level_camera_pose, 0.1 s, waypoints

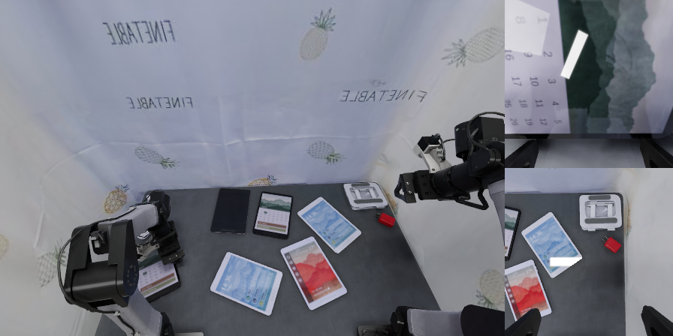R 398 498 361, -2 89 45, 100 0 4, 92. L -300 796 349, 1 100 1, -46 -1 89, 92. Camera 812, -2 74 67, 100 3 0
R599625340498589545600500504092 L425699337501600501454499589092

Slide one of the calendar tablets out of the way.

R598625338498589545600501504080 L425699337500600500454500589092
